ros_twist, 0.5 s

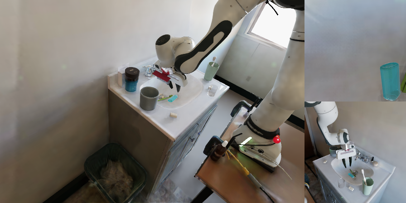R 455 10 6, -19 -40 -90, 98 -14 -15, 47. Camera 117 742 579, 41 -63 -66, -75 -65 15

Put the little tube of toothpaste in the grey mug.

twist: {linear: {x: 0.019, y: -0.004, z: -0.020}, angular: {x: -0.02, y: 0.12, z: 0.21}}
gripper: {position: 0.046}
